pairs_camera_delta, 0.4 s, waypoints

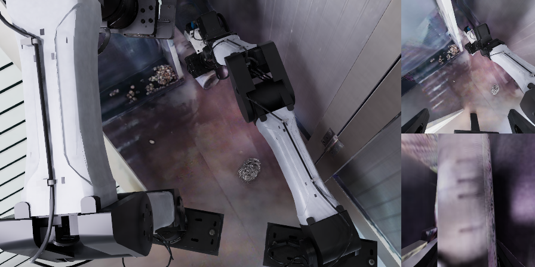R -7 -212 1035, -33 3 94, 84 -45 31, 61. L -95 -175 523, 16 -10 98, 98 9 -15, 95. Camera 912, -11 -36 -93

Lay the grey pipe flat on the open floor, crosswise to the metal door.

R: position x=+3 y=+2 z=-22 rotation rx=-0.3 ry=+0.8 rz=+0.8 grip=-41
